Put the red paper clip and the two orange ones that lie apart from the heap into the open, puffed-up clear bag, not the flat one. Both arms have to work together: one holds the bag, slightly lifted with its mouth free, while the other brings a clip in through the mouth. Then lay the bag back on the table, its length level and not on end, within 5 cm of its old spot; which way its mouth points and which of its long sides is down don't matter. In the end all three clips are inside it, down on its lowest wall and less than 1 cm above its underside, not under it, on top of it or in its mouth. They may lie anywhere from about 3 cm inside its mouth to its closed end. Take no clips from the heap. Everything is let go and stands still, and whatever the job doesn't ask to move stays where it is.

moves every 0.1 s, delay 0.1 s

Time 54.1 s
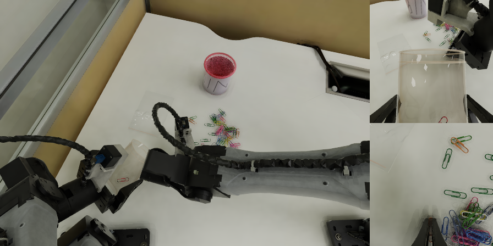C564 R504648297490587548598501518006 L472630286561555557567503426083

R506515497498500496507
R506515497498500496500
R506515497498500496500
R506515497498500496500
R507515497498500497500
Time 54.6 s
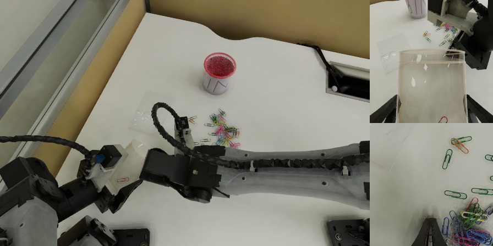C564 R504648297490587549598501518007 L472630286561555557567503426083

R507515497498500497500
R507515496498500497500
R507515496498500497500
R505507497498500498500
R503500497499500500500
R503482497499499501500
R503463497499498502500
R503458497498492505500
R501454498498487508500
R497451501499481513500
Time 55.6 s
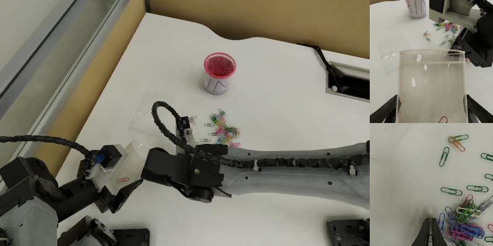C564 R507645296490589545598500522006 L472630286561555557567503426083

R493453502500478515500
R488455501500475517500
R484454500501473518500
R481451499501472519500
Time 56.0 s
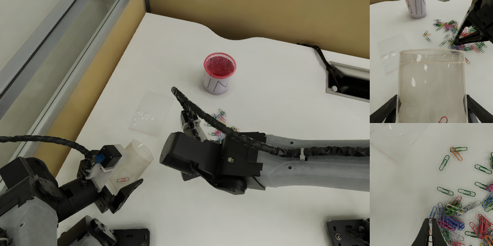C564 R509638297474589538591509540006 L472630286561555557567503426083

R479447498501472520500
R478448498501471521500
R479450496501471521500
R480452495501471520500
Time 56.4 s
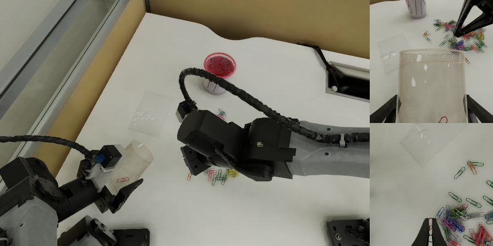C564 R506631297455586526578522559006 L472630286561555557567503426083

R480452494501470520500
R479449493501470521500
R480447493502470521500
R479444492502470522500
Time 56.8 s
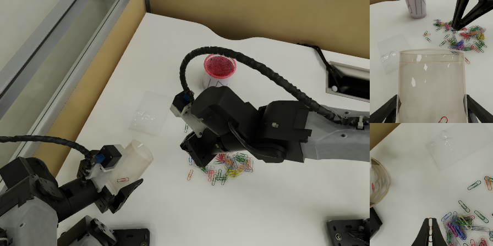C564 R503626298442581510559533574006 L472630286561555557567503426083

R477440492503469523500
R476437492503469524500
R478440491503469523500
R480452489501471520500
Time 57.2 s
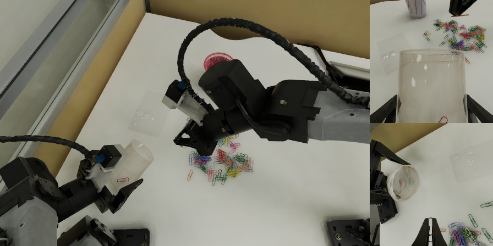C564 R498615298429571493533541585006 L472630286561555557567503426083

R481465487500472517500
R481484486500479512500
R483493486500485508500
R485495488501491506500
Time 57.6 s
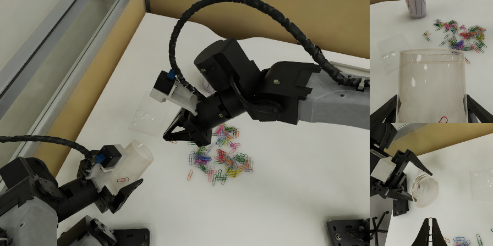C564 R493614297427564478514546588006 L472630286561555557567503426083

R486489492502494507500
R486485493502495507500
R485483494503495508500
R485484495503496508500
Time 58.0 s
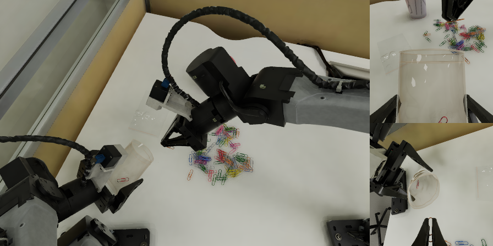C564 R491617296428565475513547587006 L472630286561555557567503426083

R486485495503496508500
R486484495503496508500
R486484496503497507500
R486483496503497508500
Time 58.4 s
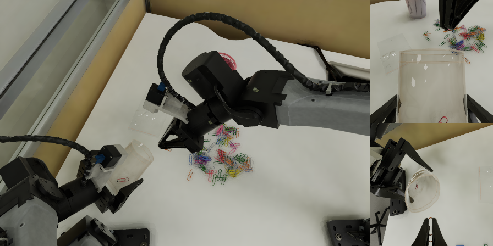C564 R490620295429566474512547587006 L472630286561555557567503426083

R487481497503497508500
R489480497503498508500
R490479498503498508500
R490478498503498508500
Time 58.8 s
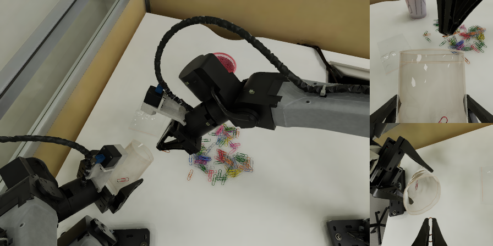C564 R489620295429565474512547587006 L472630286561555557567503426083

R491479498503498507500
R491479498502498507500
R491479497502498507500
R491479497502498507500
R491480497502498507500
R491480497503498507500
R491480497503498507500
R491480498503498507500
R492480498502498507500
R492480498502498507500
R492480498502498507500
R492480498502498507500
R492480498502498507500
R492480498502498507500
R493482498502498506500
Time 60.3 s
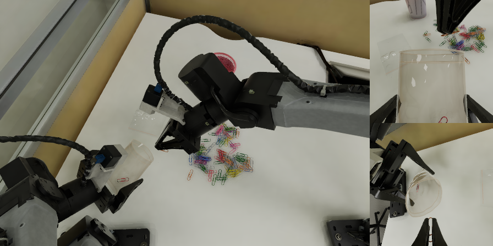C564 R488619295428564474510547588006 L472630286561555557567503426083

R496486498502499504500
R498488499501499503500
R499490499
R499490499
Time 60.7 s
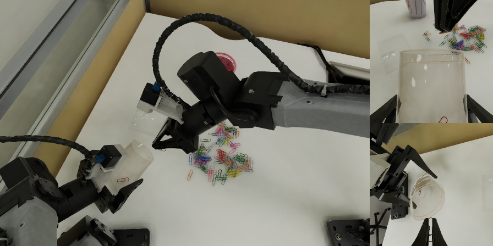C564 R487617294427563474508547588006 L472630286561555557567503426083

R499491499
R499491499
R491492498502500503500
R483493497502500504500
R477499496502500503500
R476510497
R478523498
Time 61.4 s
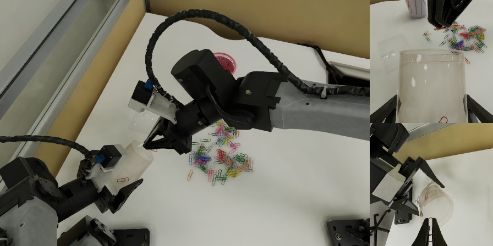C564 R480613292424559473503545589006 L472630286561555557567503426083

R481529499500502497500
R484525500500502497500
R486518500
R491511502
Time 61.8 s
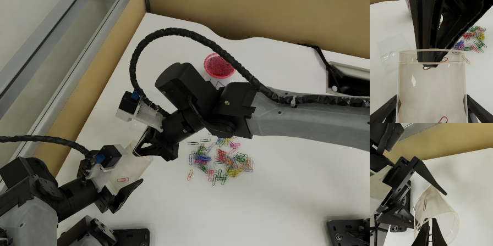C564 R475620290425560472504547588006 L472630286561555557567503426083

R494507503
R496506502502502500514
R497506502502502500506
R497506502
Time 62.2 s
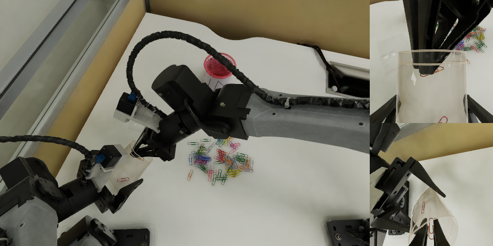C564 R475621291425560473506546588016 L472630286561555557567503426083

R498506500
R499507501
R499507501
R499507501
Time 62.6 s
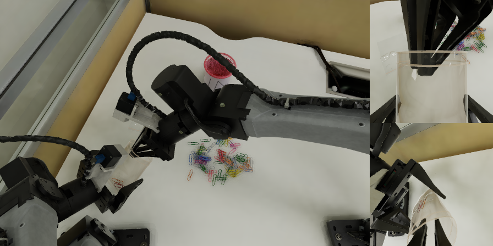C564 R474620291425560473505546589013 L472630286561555557567503426083

R503504502
R507500504
R517492506
R527485509
R534481507503497499500
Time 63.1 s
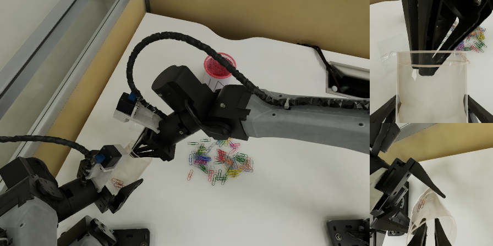C564 R476621291426561473506547588013 L472630286561555557567503426083

R536477507505493500500
R533485502508486500500
R531499494510480497500
R530510489511476495506
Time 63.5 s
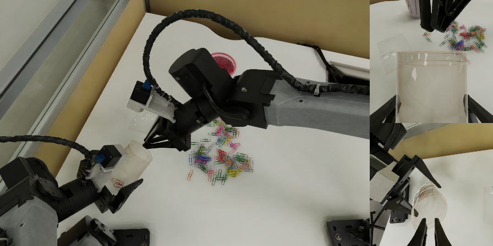C564 R484616294427562471499541591013 L472630286561555557567503426083

R528510488512474496506
R527511490512473496506
R529518490512473495500
R530523490511473494505
